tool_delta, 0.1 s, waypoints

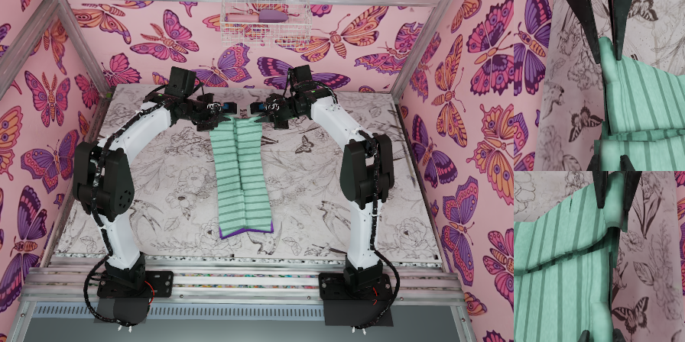R 18 749 645, -76 61 22, -12 -48 87, 12. L -75 730 632, 70 62 36, 1 50 -87, 11. Camera 926, 2 86 52, 100 -2 0

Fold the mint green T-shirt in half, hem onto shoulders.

R543482460479500481488 L537520480519499519489
